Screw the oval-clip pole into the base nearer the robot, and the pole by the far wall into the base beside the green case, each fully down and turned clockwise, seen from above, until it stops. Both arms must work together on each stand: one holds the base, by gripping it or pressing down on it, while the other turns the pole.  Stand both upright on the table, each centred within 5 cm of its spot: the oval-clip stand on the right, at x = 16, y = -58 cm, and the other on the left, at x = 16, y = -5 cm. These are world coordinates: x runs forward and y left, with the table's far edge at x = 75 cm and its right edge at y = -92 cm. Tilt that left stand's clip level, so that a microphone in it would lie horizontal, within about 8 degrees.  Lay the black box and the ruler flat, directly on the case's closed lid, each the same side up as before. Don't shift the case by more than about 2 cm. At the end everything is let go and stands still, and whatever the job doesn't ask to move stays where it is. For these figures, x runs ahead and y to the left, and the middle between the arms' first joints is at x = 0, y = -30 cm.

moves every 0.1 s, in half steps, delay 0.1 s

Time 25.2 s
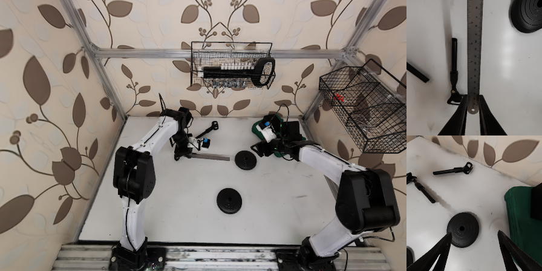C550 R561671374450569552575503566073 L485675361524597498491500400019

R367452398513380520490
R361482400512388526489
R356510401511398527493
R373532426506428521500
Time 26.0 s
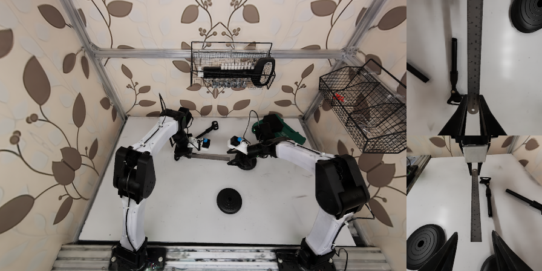C550 R526674358417555508509500600057 L485675361524597497491500400019

R480508493
R491502492
R494500489494500502500
R495500486493500500500
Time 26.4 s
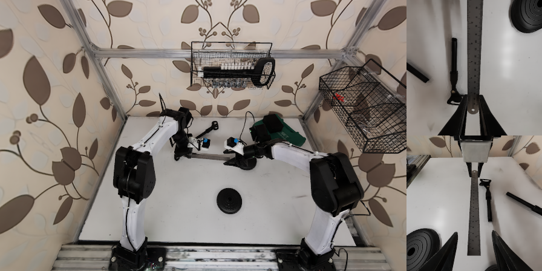C550 R524675359416554509509498600057 L485675361524597497491500400019

R496502485493500500500
R496502485493500500500
R499500488
R498496494
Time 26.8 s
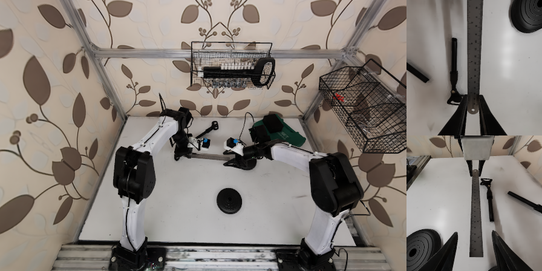C550 R523677358416554507509501600057 L485675361524597497491500400019

R499494496
R499494496
R500494497
R500494497
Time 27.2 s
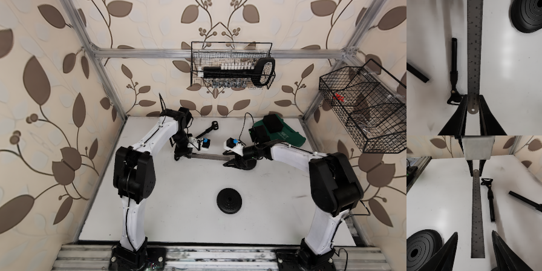C550 R523677357416554507509502600057 L485675361524597497491500400019

R502494499
R500494500
R500494500
R500494500
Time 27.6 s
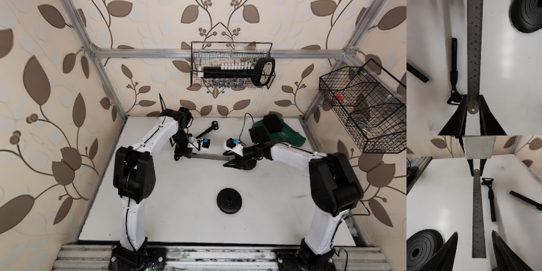C550 R523677357416554506509502600057 L485675361524597497491500400019

R500494500
R500494500
R500496500
hold
hold
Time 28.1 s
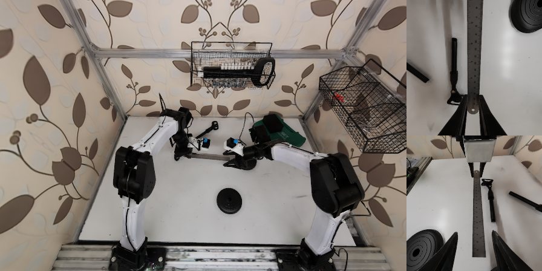C550 R523676357416554507509502600057 L485675361524597497491500400019

hold
R496508508501498502483
R491516514502498506483
R491516514501498504491
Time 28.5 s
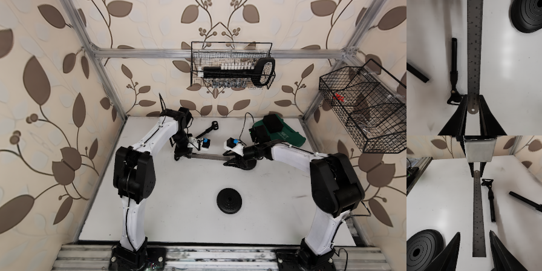C550 R523675357416553507509502600040 L485675361524597497491500400019

R494518515
R496522511
R496522511
R496520511498500501470
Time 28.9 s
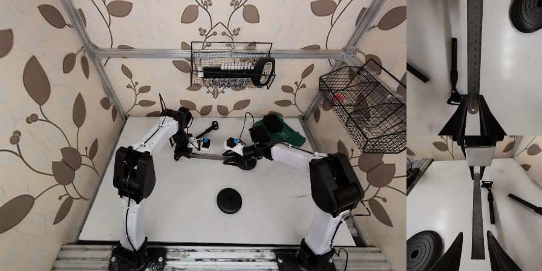C550 R523675357415552507508501600040 L485675361524597497491500400019

R497520512498500501470
R497518510498500501485
R500512507499502498492 L502498503
R502508506499502498492 L505496504
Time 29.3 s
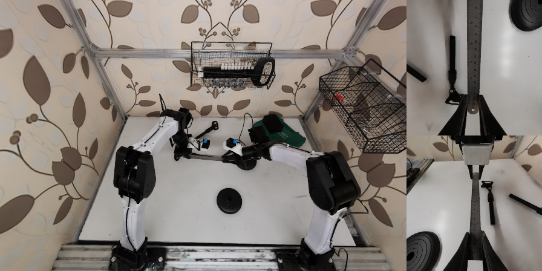C550 R522677358414551506507501600019 L484676361522597496492498400019

R504506505498502497492 L507494502
R504506505 L506494501
R504506502 L506494501
R504506499 L504494499
